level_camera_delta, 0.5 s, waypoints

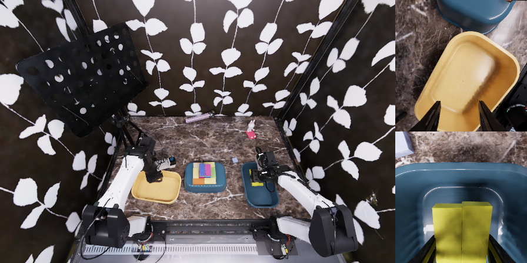R 340 844 353, -2 95 32, 100 2 0, 58. L -182 761 323, 18 98 6, 37 -1 -93, 50. Camera 899, 1 78 62, 100 -2 0

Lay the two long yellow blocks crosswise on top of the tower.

R500494500502500501490 L478503494502503500499
